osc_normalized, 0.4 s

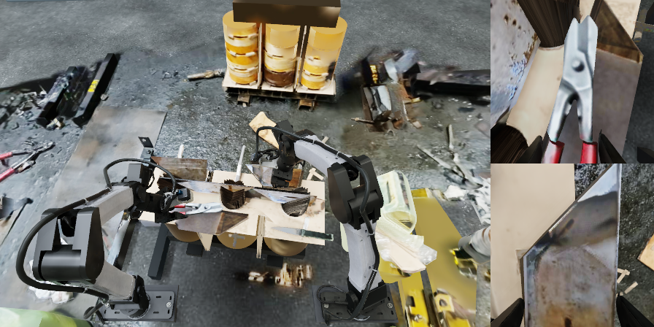R 420 -108 29, 12 22 -97, 98 -18 8, 83. L 282 211 48, 17 -62 -77, -98 -16 -9, 48. Camera -100 -19 889, 56 3 -83, 1 -100 -3

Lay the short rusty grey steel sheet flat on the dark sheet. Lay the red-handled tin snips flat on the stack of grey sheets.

[0.004, -0.004, -0.001, -0.006, -0.001, -0.003, -0.58, 0.002, 0.001, -0.069, -0.001, 0.000, 0.003, 0.45]
